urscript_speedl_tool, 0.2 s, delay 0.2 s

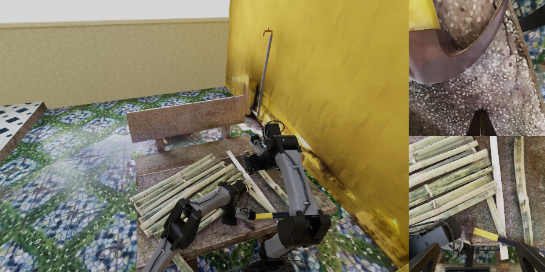R 224 592 585, -13 88 45, 96 0 27, 92. L 131 882 500, 17 98 -3, -18 0 -98, 3. Camera 901, 0 59 81, 100 0 0

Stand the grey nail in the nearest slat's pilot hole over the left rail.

speedl(in_tool([0.000, 0.000, 0.000, 0.00, 0.00, 0.00]), a=5) # right
rq_move(0) # right
speedl(in_tool([-0.017, 0.037, -0.005, -0.16, -0.02, 0.71]), a=5) # left
rq_move(255) # left
